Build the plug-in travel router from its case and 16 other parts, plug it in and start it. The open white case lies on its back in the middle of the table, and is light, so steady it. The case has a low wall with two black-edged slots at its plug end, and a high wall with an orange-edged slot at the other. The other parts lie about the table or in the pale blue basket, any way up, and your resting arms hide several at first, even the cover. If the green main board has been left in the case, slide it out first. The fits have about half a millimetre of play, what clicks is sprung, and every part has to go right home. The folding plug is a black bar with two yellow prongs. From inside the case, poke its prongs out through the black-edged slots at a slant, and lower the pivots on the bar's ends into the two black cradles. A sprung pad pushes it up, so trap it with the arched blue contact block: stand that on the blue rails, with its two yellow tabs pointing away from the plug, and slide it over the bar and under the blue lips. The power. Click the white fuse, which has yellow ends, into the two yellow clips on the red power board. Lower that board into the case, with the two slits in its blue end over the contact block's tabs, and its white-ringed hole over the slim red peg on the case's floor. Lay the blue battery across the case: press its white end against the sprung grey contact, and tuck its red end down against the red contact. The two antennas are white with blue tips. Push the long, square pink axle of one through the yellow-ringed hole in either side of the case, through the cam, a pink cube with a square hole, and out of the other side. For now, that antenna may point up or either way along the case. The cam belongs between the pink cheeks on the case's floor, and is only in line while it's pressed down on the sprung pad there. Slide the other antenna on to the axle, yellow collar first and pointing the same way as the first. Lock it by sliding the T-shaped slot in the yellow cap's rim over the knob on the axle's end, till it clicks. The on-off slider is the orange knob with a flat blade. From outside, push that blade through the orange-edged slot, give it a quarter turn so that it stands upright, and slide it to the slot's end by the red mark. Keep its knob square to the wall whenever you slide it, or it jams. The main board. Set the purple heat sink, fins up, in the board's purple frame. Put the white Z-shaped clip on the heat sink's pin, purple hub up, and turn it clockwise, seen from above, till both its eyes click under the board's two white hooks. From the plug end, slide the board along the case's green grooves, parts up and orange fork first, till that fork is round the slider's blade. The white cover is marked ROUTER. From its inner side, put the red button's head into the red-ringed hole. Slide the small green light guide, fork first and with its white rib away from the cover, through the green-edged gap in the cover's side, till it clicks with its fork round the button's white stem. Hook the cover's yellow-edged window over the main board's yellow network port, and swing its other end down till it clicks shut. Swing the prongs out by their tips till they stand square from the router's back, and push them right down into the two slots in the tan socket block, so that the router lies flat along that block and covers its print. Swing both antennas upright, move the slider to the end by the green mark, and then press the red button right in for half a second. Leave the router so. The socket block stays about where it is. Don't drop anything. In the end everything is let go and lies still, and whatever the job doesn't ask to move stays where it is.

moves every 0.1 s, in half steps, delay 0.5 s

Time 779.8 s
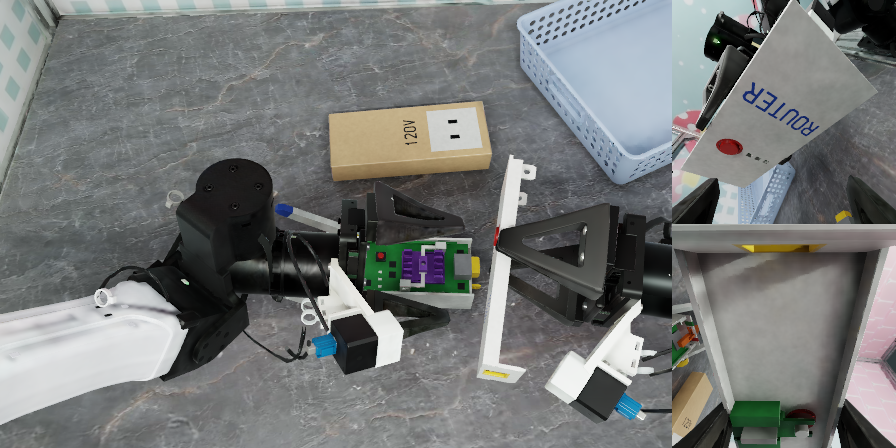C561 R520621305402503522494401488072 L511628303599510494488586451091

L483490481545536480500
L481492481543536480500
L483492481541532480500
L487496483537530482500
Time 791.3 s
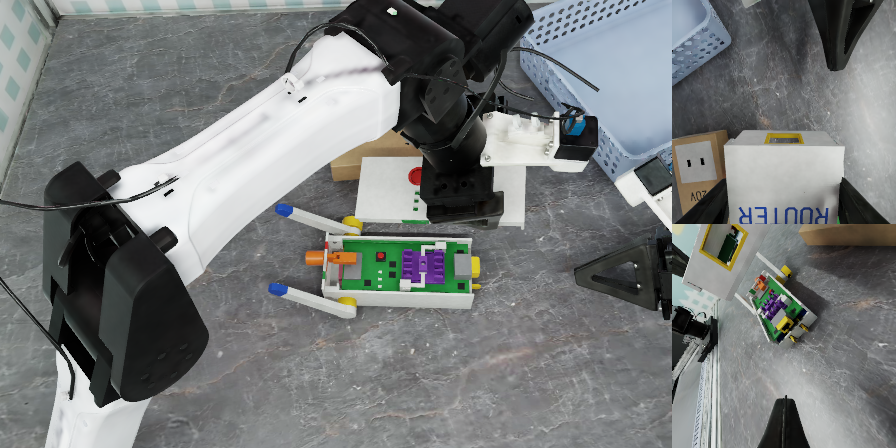C561 R547660315409541511539569561000 L524643330537593504488509401072

R486504469458502506500 L481550487491496519490
R486504469458502506500 L483548491491498515490
R486504467456500506500 L486544493493500512490
R486506465452500507500 L486546495493500512490
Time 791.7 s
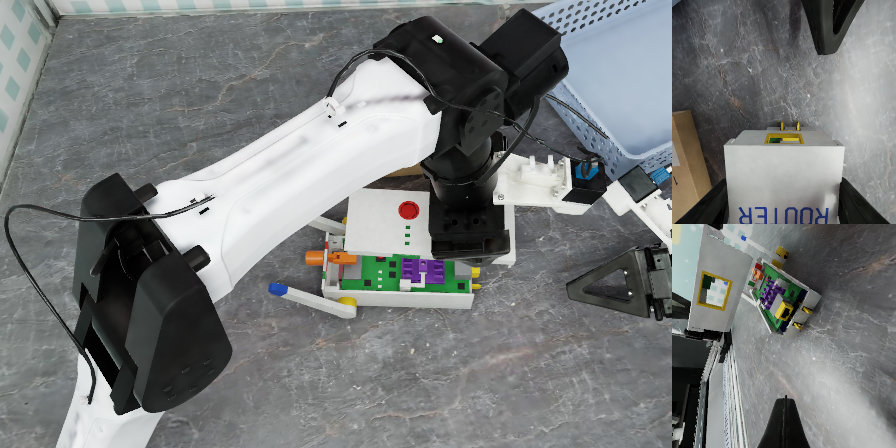C561 R545663312409541503538581544000 L521647324522598503492505400072

R486504467456500506500 L488540497493500510490
R486500467458500506500 L492534498494500508490
R486498469460500504500 L494532496494500508490
R488496471466502504500 L494532494494500508490
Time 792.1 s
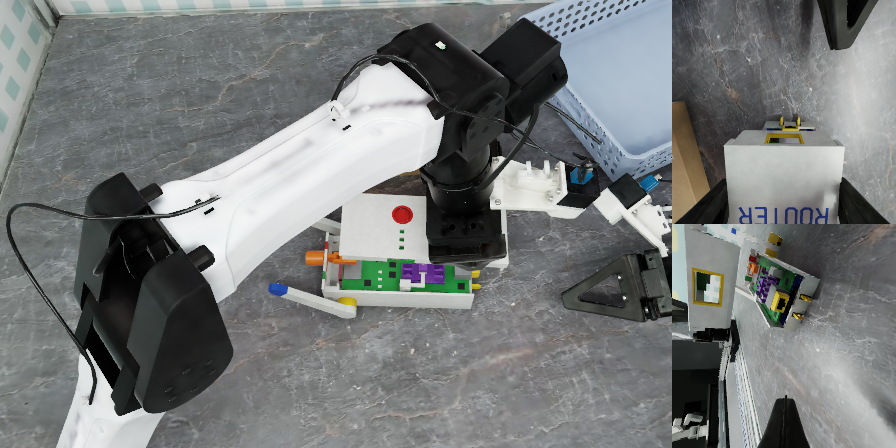C561 R544664311409541498538587533000 L519650324518598503494504400072

R491496472472502505500 L494532494494500508490
R493496474476502505500 L492532494492500508490
R493496476478500505500 L494528496494500508490
R493494476478500505500 L494522496494500506490
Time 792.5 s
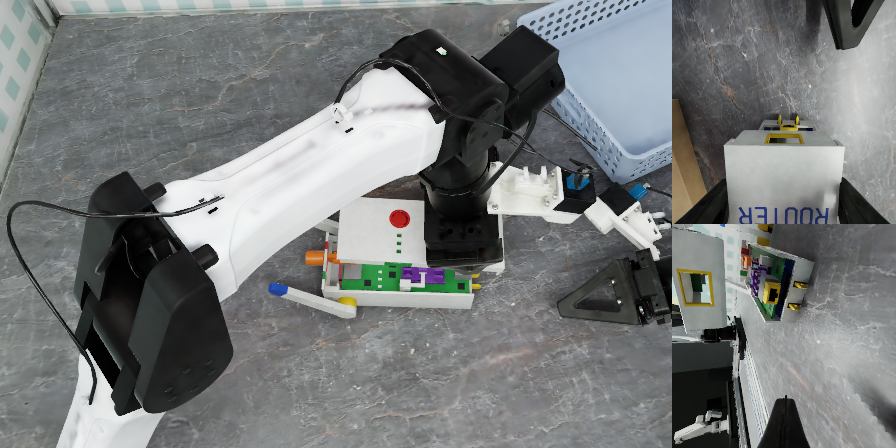C561 R543666309409540493538590521000 L519651324517599503494504400072

R493494476478500505500 L496508494
R493494480482500505500 L498498498
R495494486488500505500 L498494498
R496496492492502504500 L498494498
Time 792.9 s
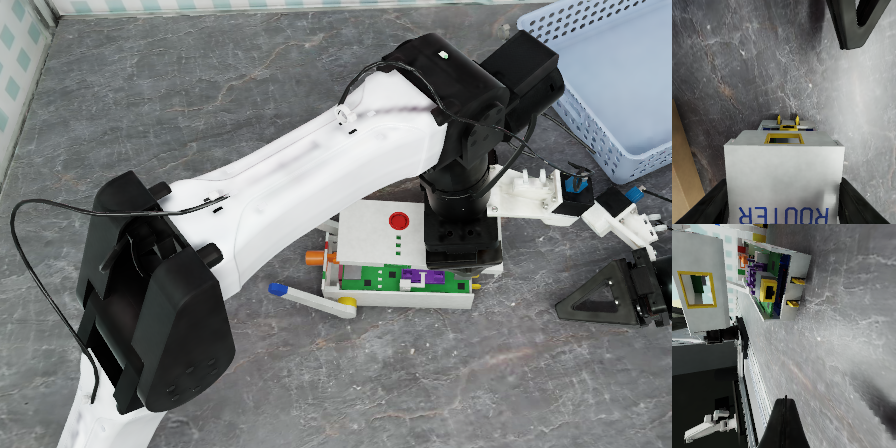C561 R543666308409540491538591517000 L519653324515599502495503400072

R498496496 L500494498
R498496500 L502494500
L502494500
L502494500
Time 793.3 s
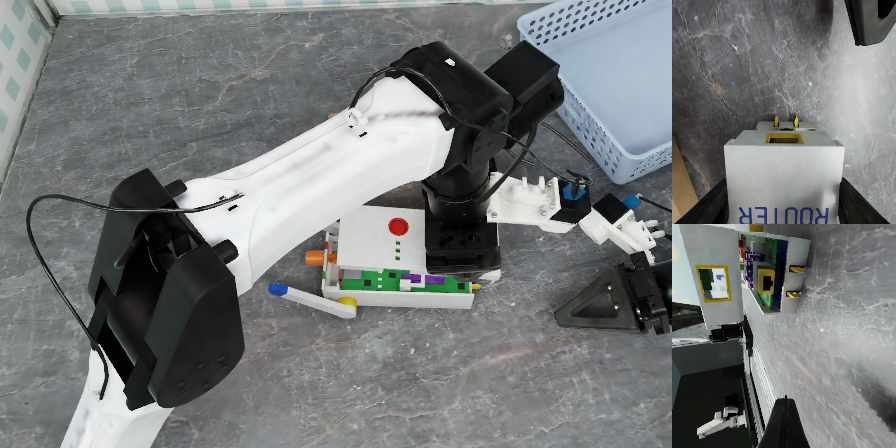C561 R542666306408538488537592511000 L518656323513599500495501400072

L504494502
L504494502
L502494502
L502496500
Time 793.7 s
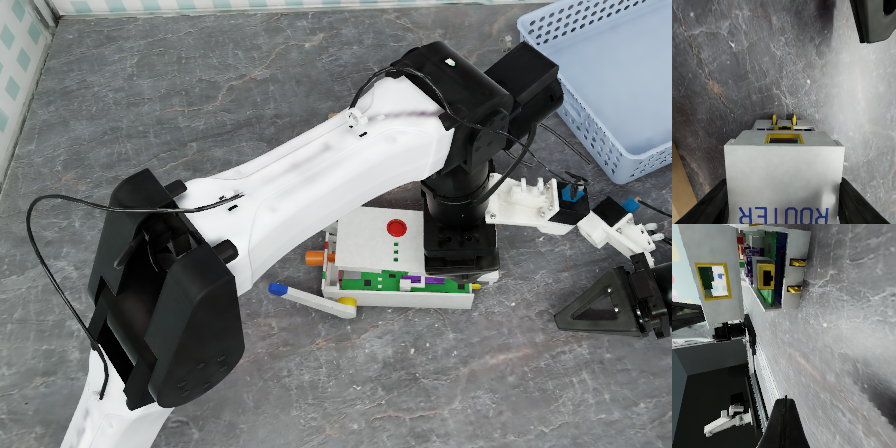C561 R542665305408537487537593508000 L518656323513599500495500400072

hold
hold
L500506500
L500512500
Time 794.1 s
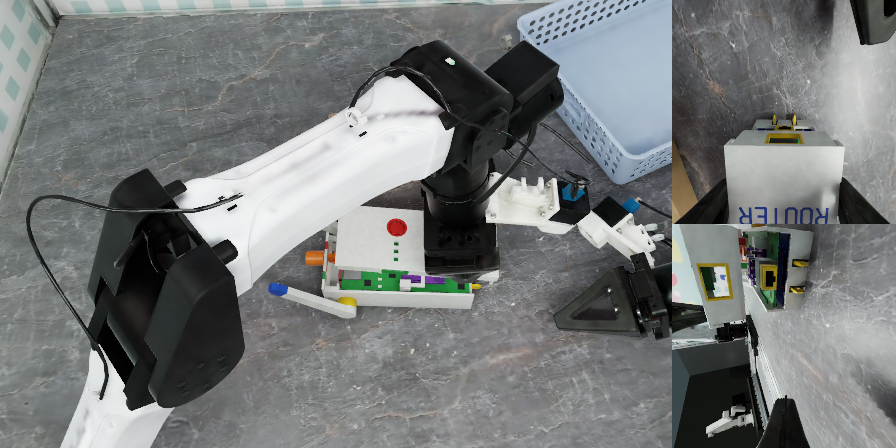C561 R542665305408536488536593508000 L518655323513599500495501400072

L498526500498500502490
L496538498
L496540500
L496542500498498504490
L498536502
L498536504
L494540500
L492540500
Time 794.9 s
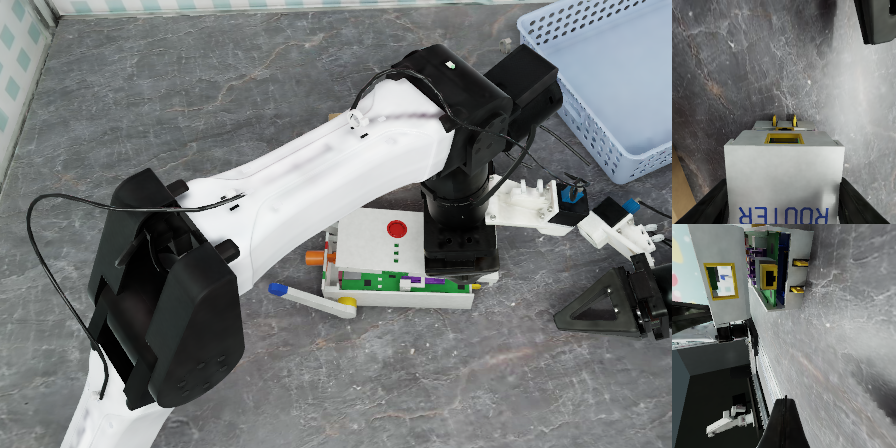C561 R542665305408536488536593508000 L518657323512599500495500400072

L492538502
L494530502
L494526504
L494522504
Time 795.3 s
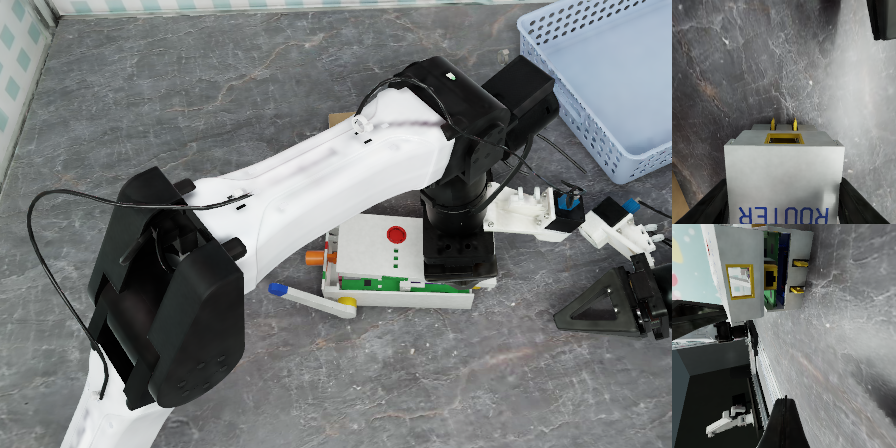C561 R542665305408536488536593508000 L518660323512599500495500400072

L494520502
L492518502
L492518502
L492518502
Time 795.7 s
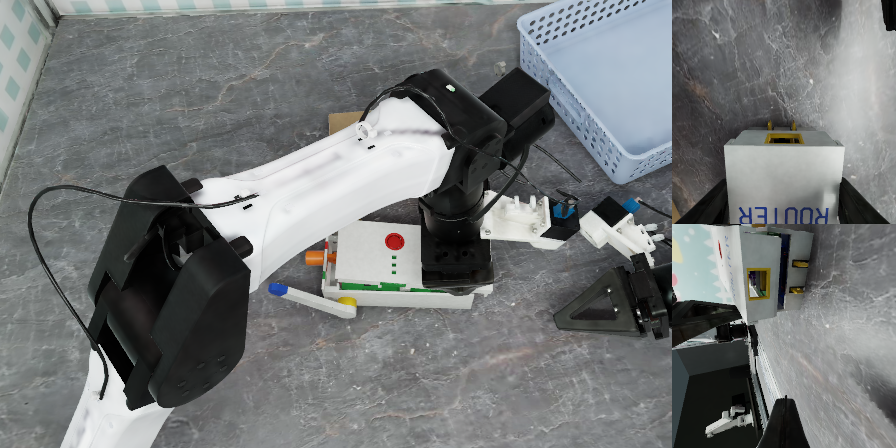C561 R542665305408536488536593508000 L517663323512599499495500400072

L492516502
L496510502
L496508502
L498506500
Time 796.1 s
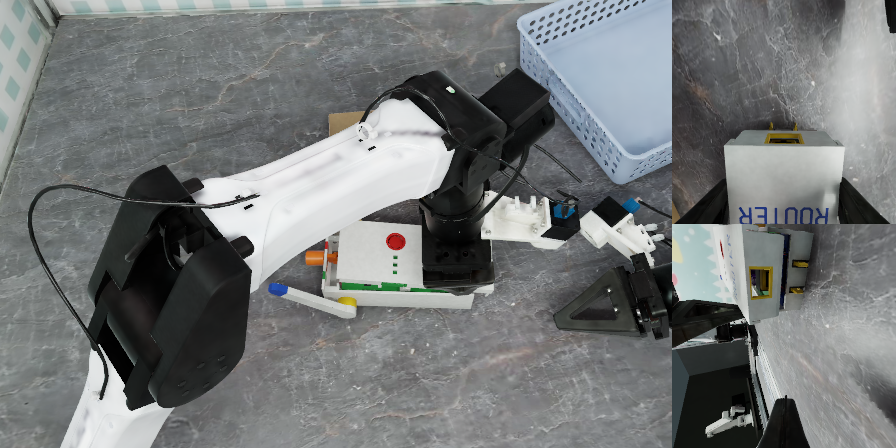C561 R542665305408536488536593508000 L517664323512599499495500400072

L498506500
L498506500
hold
hold
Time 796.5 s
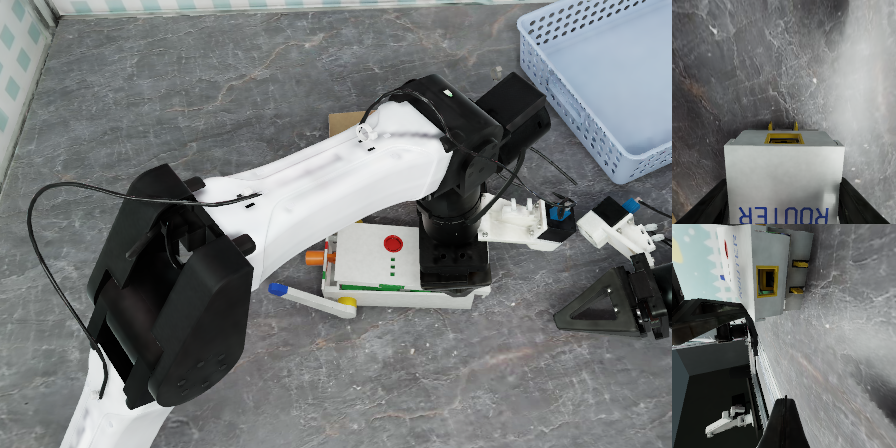C561 R542665305408536488536593508000 L517665323512599499495500400072

hold
hold
hold
hold
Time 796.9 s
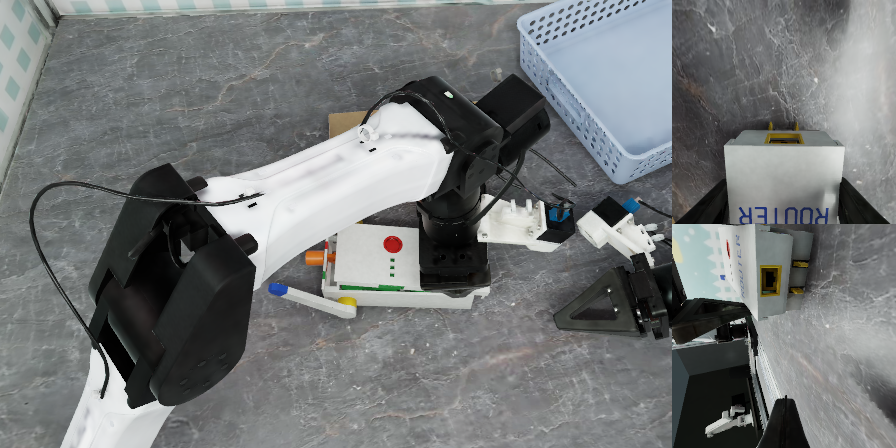C561 R542665305408536488536593508000 L517666323511599499495500400072

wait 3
L498498500
hold
L496498502
L496496502
L494496502
L494496502
L494494502
L494494502
L492494502
L490494503
L488494501
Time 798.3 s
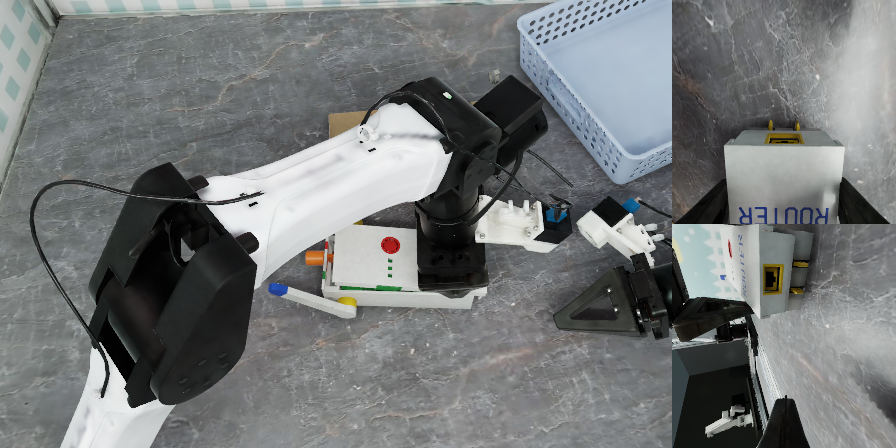C561 R542665305408536488536593508000 L516666323511599499496499400072

L488494501
L486494501
L484494501
L484496501
L484494501
L484494501
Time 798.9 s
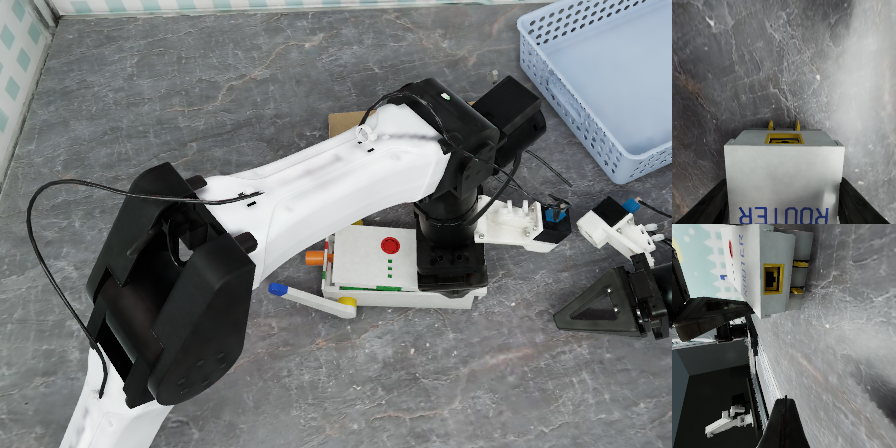C561 R542665305408536488536593508000 L516666323511599499496500400072

L484494501
L484494501
L484494501
L484494501
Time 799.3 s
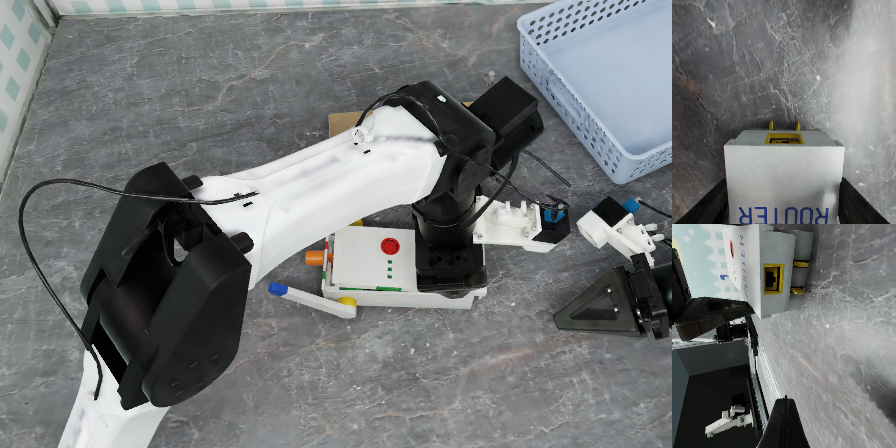C561 R542665305408536488536593508000 L516667323513599500496500400072

L488494499
L490494499
L492496498
L492496498
L492496498
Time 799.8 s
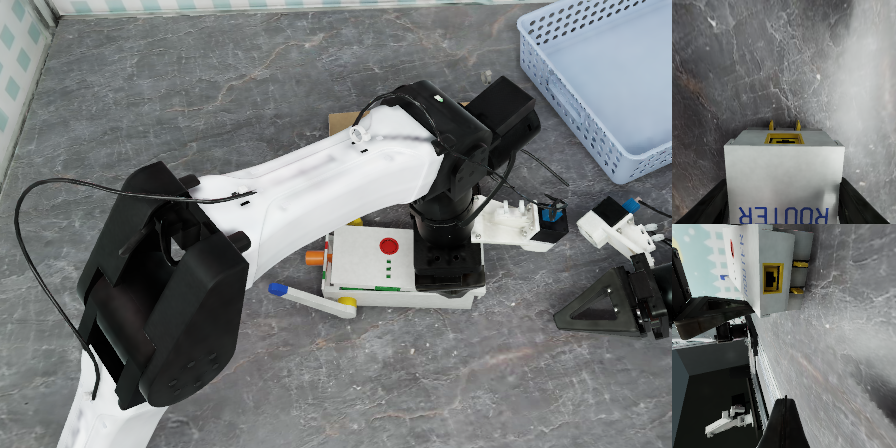C561 R542665305408536488536593508000 L515667323513599499496500400072

L494496498
L498496498
hold
hold
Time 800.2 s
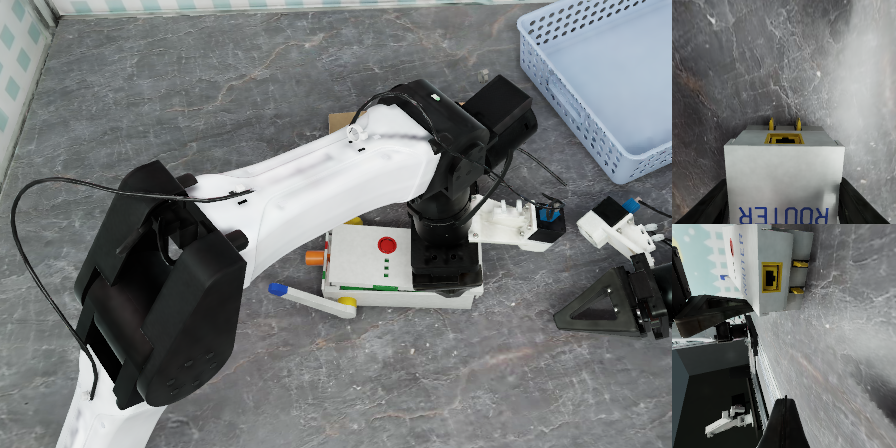C561 R542665305408536488536593508000 L515666323513599499495500400072

L504498498
L504498498
L504498498
L504498500
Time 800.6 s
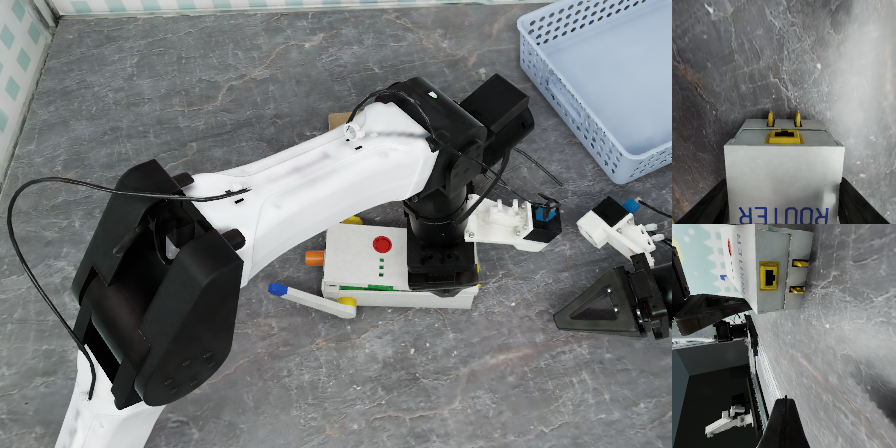C561 R542665305408536488536593508000 L514666323511599499495499400072

L504498498
L504498500
L504498500
hold
L502498500
L500500500
L498500500
L496500500500500496490
L496500502
L494500502500498496490
L496502504500498494490
L498502504500498492490
L498502506499498490490
L500502506499500490490
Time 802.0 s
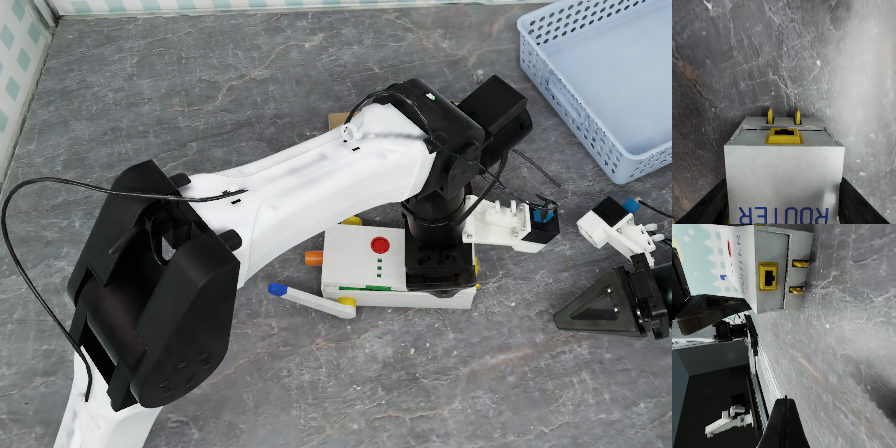C561 R542665305408536488536593508000 L513666323511599499496500400072

L502502506499500488490
L504504508499500488490
L506504508499500486490
L506504508499500486490
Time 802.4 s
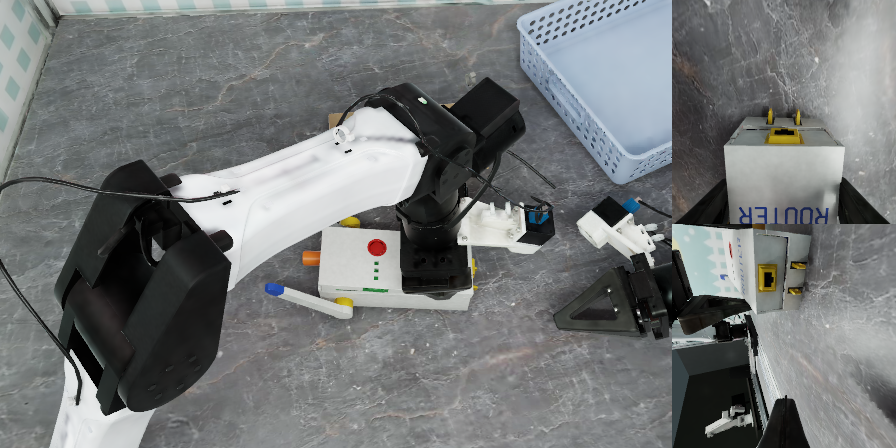C561 R542665305408536488536593508000 L512666323513599500496500400072

L506504508499500488490
L508504508499502490490
L510504507499502490490
L510504507499502490490
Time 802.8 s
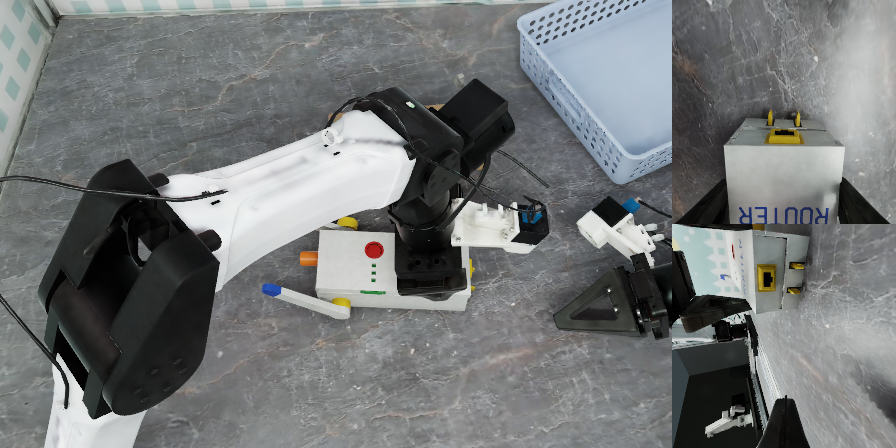C561 R542665305408536488536593508000 L512667322516599500497500400072

L510504507500502492490
L508504508498502492490
L508504506
L508504506
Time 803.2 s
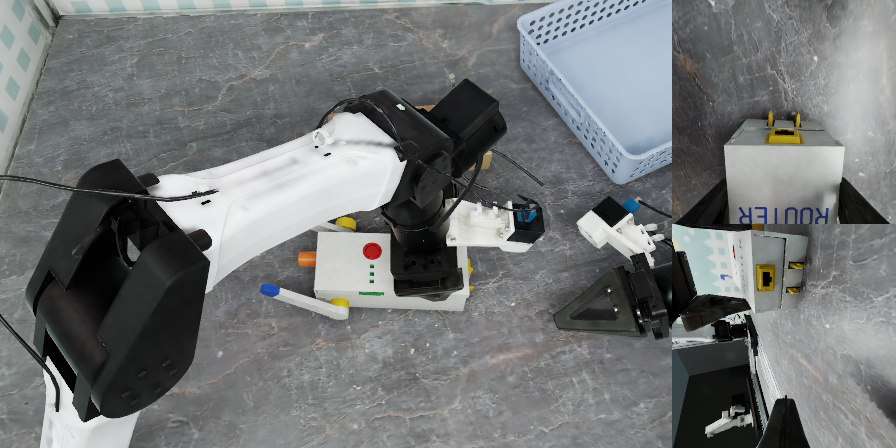C561 R542665305408536488536593508000 L511667322518598500497500400072

L508504506
L508504506
L508504506
L508504506
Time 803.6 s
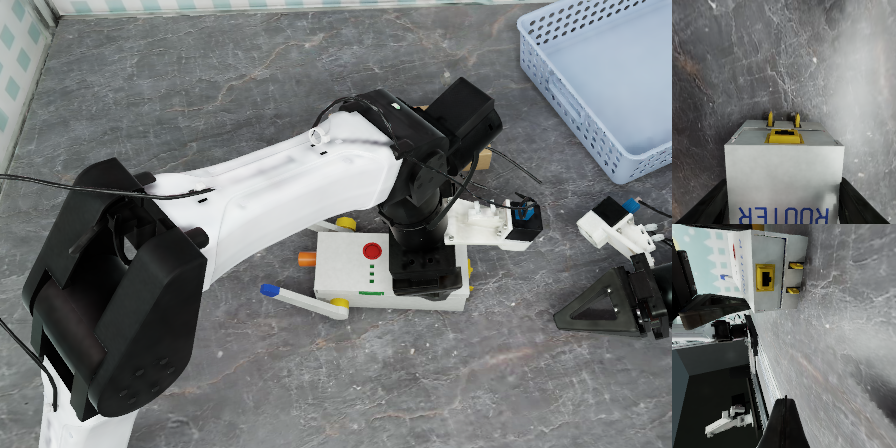C561 R542665305408536488536593508000 L511666322521598498497499400072

L508504506
L508504506
L506504506
L506504506
L506504506504500498521
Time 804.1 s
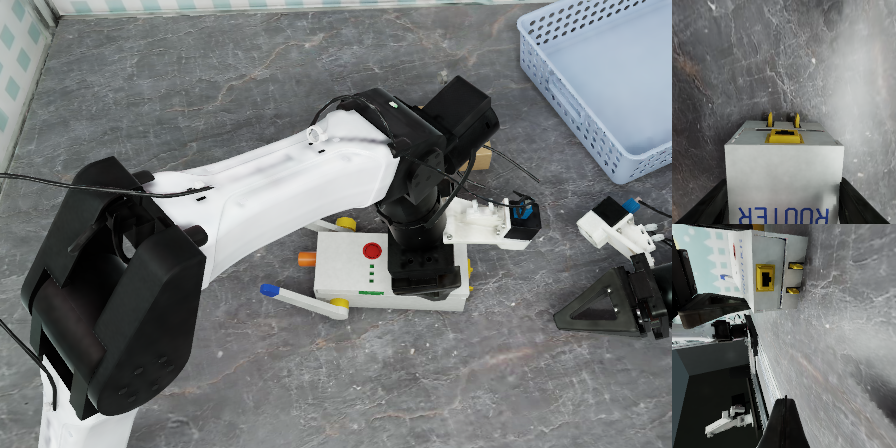C561 R542665305408536488536593508000 L511667322521598497497498400072

L506502506504500498521
L502502502502498502514
L489502491496496506500
L485496487494496508500
L483490487494498508500
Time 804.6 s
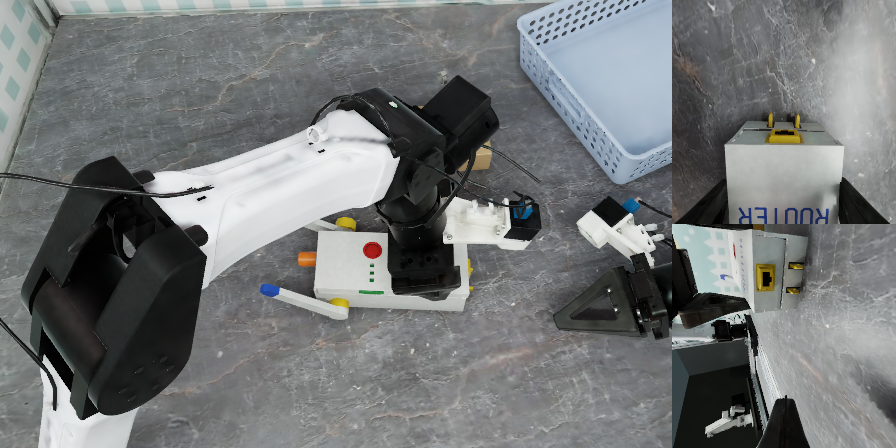C561 R542665305408536488536593508000 L512667323522598498496499400075

L481472487494498508500
L479456487494498508500
L458448492497498510500
L434450498499498514500
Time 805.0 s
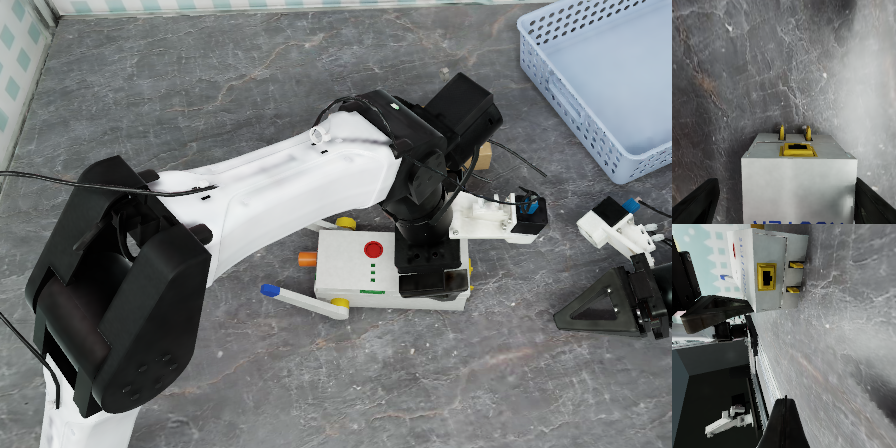C561 R542665305408536488536593508000 L514667325525597501495502400091

L408456499501498520492
L394456498505500522492
L400460493505502522484
L405466491505504522484
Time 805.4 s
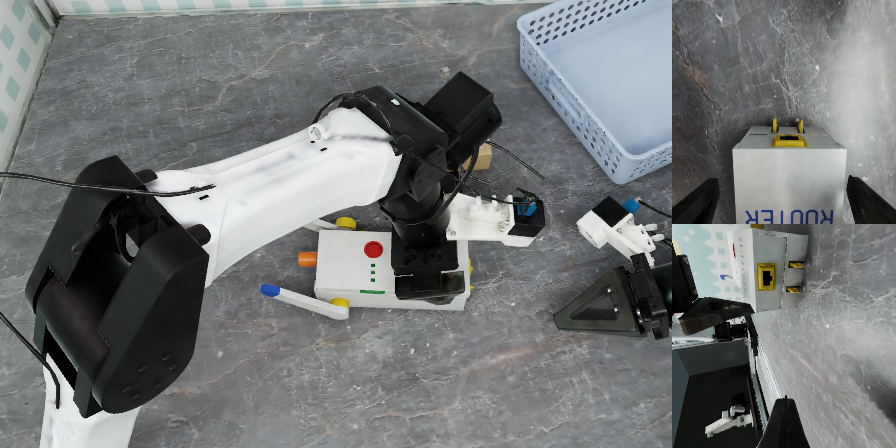C561 R542665305408536488536593508000 L512666324523597498496499400091

L417470492505504520484
L423472492503504518484
L433472492503504516484
L443470491503504514485
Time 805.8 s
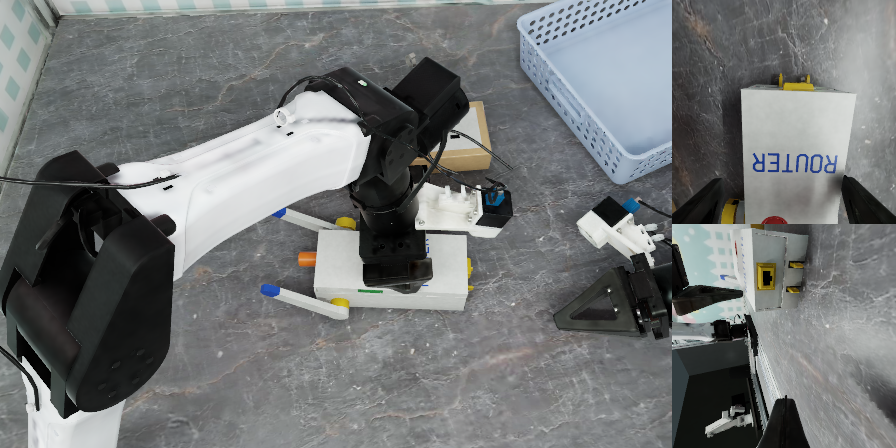C561 R542665305408536488536593508000 L501663325516599498498498400081

L451474489503504512491
L457476488503502510500
L459476488503502510500
L463476490503502510500
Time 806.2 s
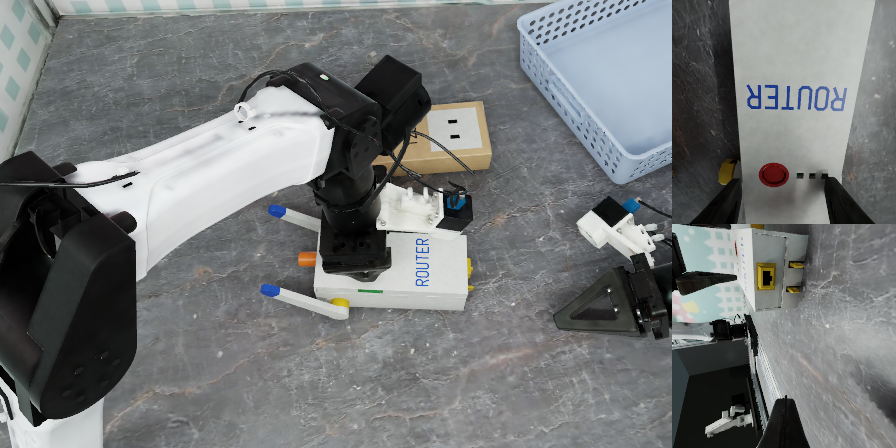C561 R542665305408536488536593508000 L491663326508600499497499400056

L464476492503502510500
L465476490502500508500
L469478488502500508500
L475478487502500506500
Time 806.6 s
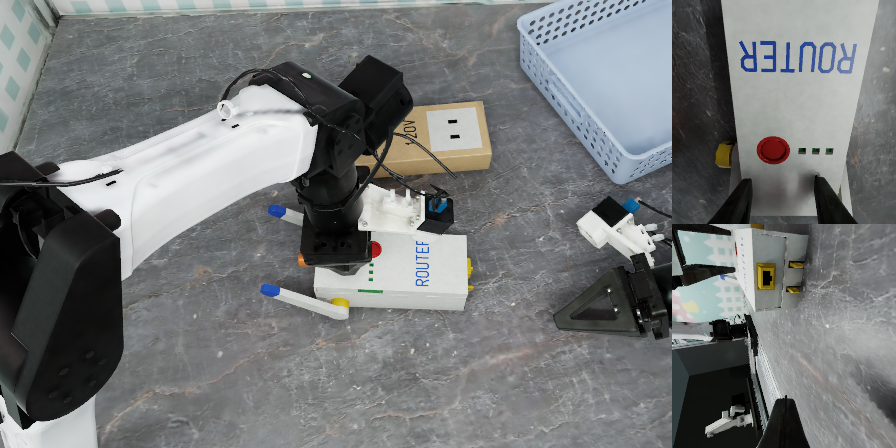C561 R542665305408536488536593508000 L486663326505600499495499400045

L481476489
L483476491
L483476491
L483476491
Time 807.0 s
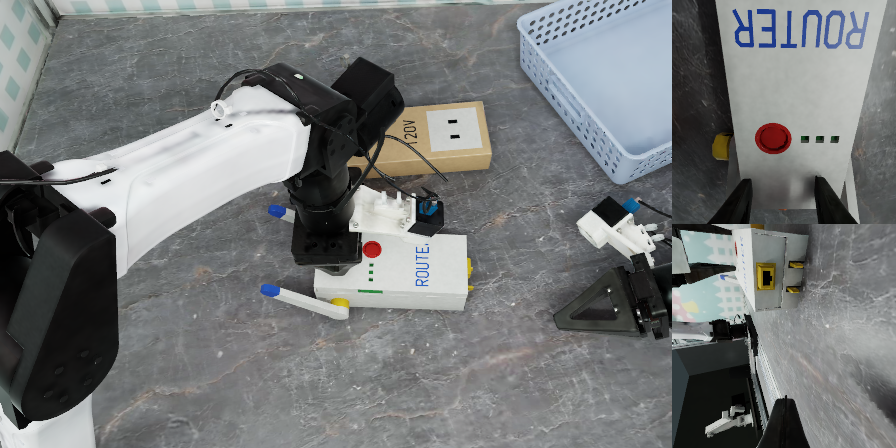C561 R542665305408536488536593508000 L483664326502600499495499400045

L483476491
L485478491
L490486493
L492496494
L496502496
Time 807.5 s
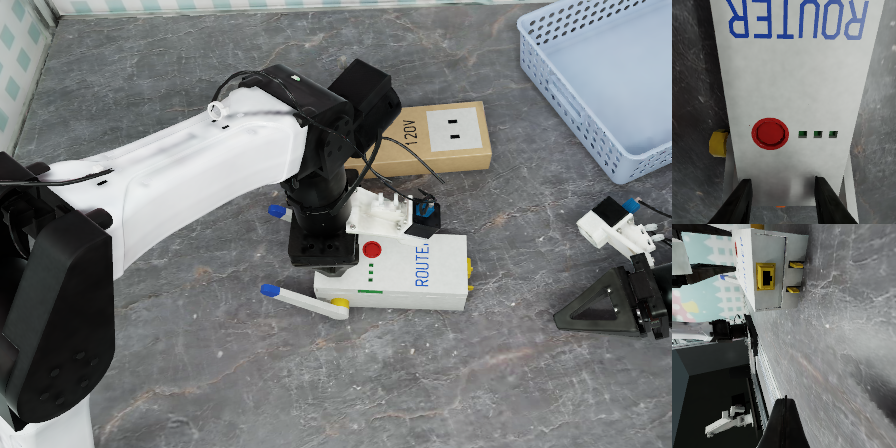C561 R542665305408536488536593508000 L482663326502600499495499400045

L498502498
hold
hold
hold
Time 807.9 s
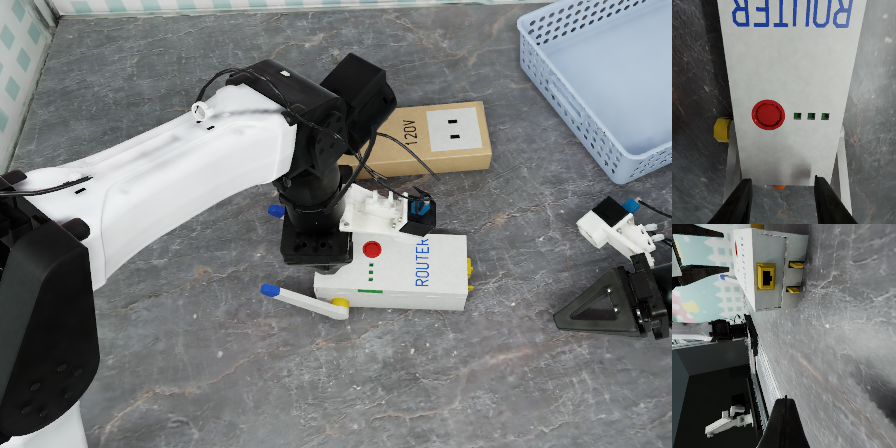C561 R542665305408536488536593508000 L481660325501600501495501400045

hold
hold
hold
hold
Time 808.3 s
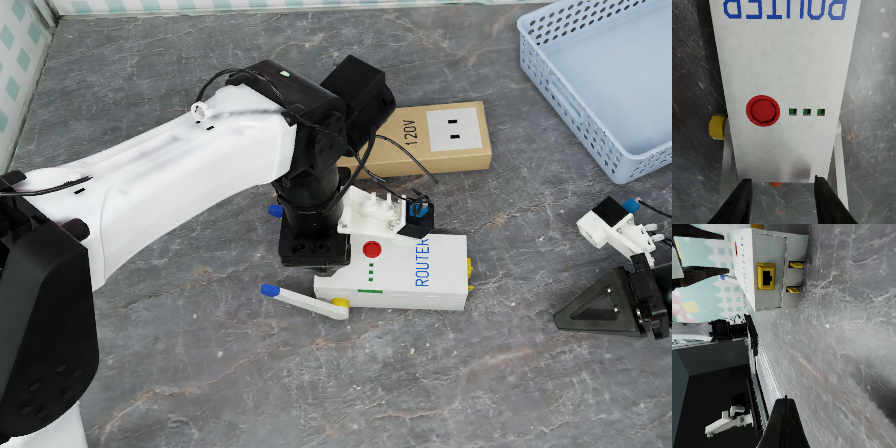C561 R542665305408536488536593508000 L480660324500600500495500400045

L504504500
L508506498
L508514498
L508520498
L506526496498502500500
L506528496
L508524498
L506526496498502502500
L506526496496500502500
L504528494494500504500
L502532494494500504500
L500532492494500504500
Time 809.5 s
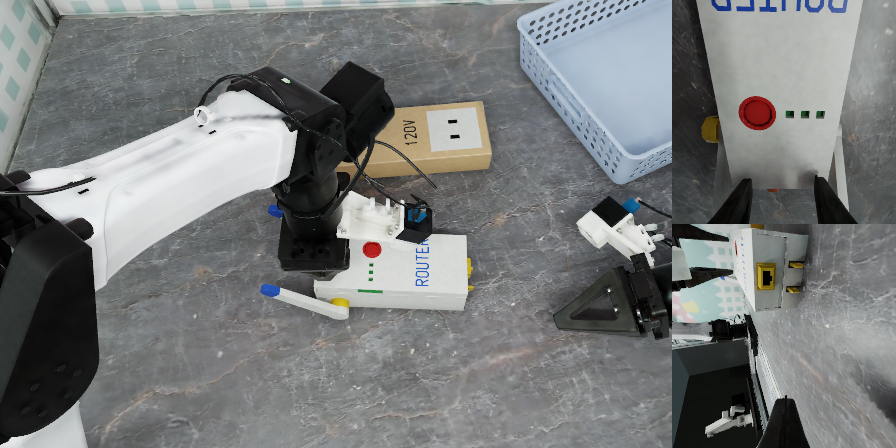C561 R542665305408536488536593508000 L480662324499600500495500400045

L500530492494500504500
L502528492494500504500
L502526494494500504500
L502522494
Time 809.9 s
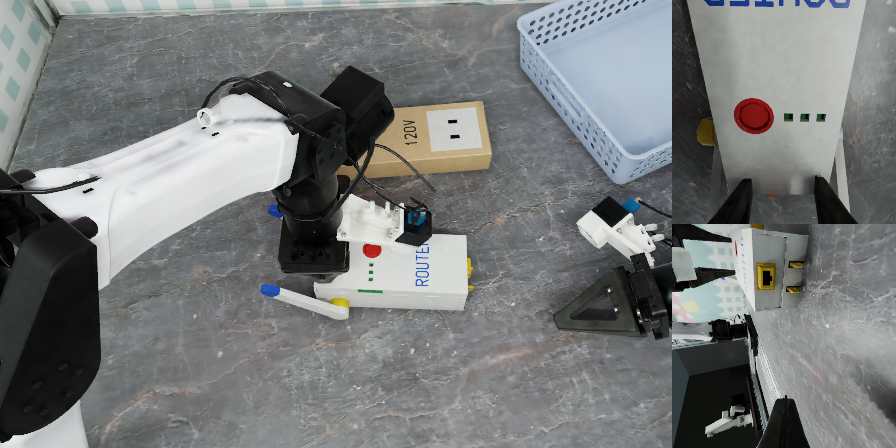C561 R542665305408536488536593508000 L480663324499600499495499400045

L504520494
L504518494
L502518496
L502518496
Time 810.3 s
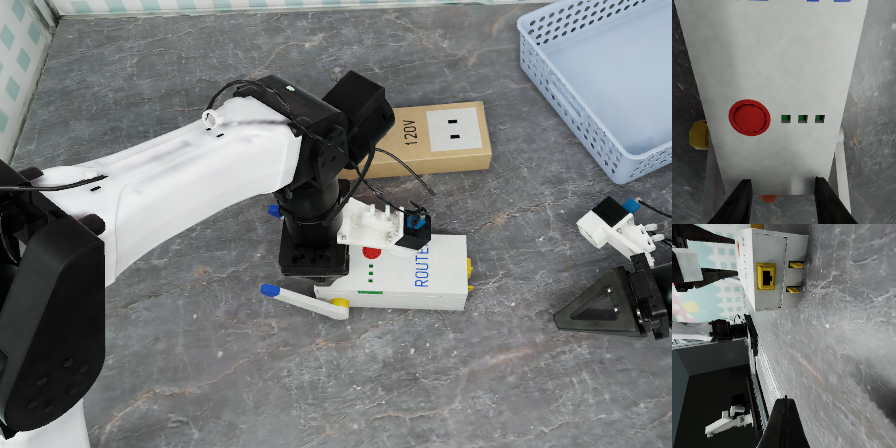C561 R542665305408536488536593508000 L479665323498600498495498400045

L502518496
L502516496
L502516496
L502516496
L502516496
L502516496
L502516496
L502516496
L502516496
L498518496
L496520496
L492526494494498504500
L488530493492498506500
L487530491492498506500
L487532491492498506500
L487532489492498506500
L487532489492498506500
L487530489492498506500
L487532489492498506500
L489532489492498506500
L489532489492498506500
L487530489492498506500
L487532491492498506500
L487532491492498506500
L489532489492498506500
L489530489492500506500
L489530489492498506500
L487532489492498506500
L487532489492498506500
L487532491492498506500
L490524493492498504540
L492518494494498504540
L496500506502498502529
L500500500500500500509
L500500500500500500505
hold
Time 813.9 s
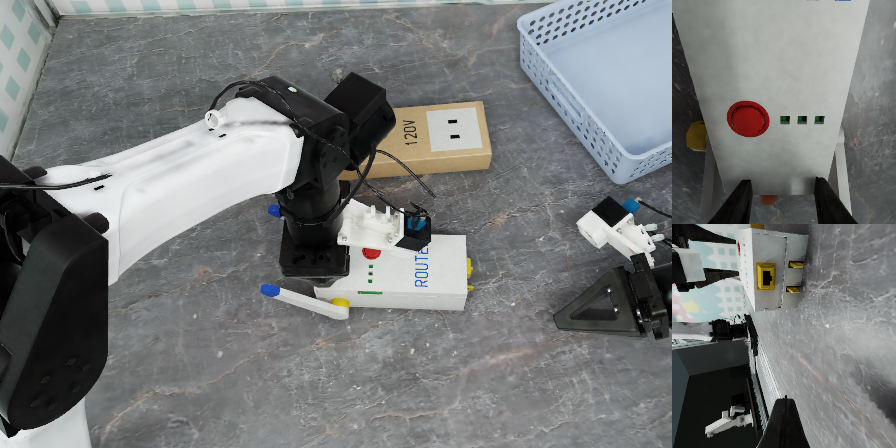C561 R542665305408536488536593508000 L479665322498600497495497400053

hold
L500490504
L500480504
L504464504500498496500
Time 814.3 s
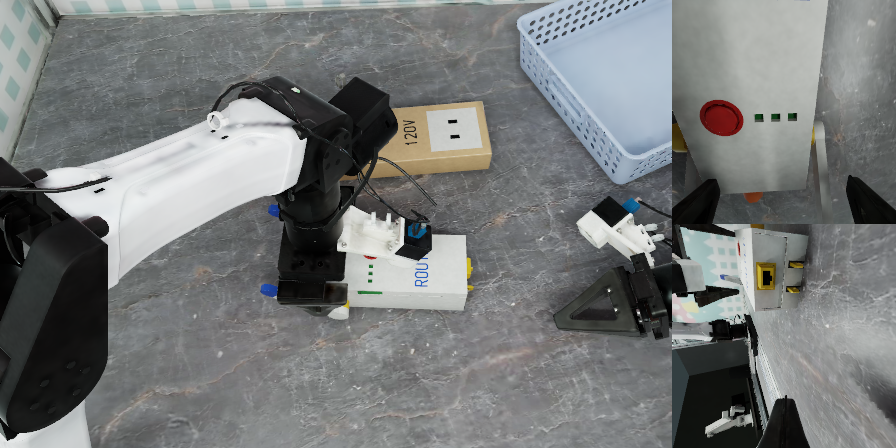C561 R542665305408536488536593508000 L479664320496600494494494400091

L506446504500498492500
L518446507501496478500
L528454506500492466500
L535460510499490452500
L545462514503490444500
L551460515507492438500
L557458519508496433500
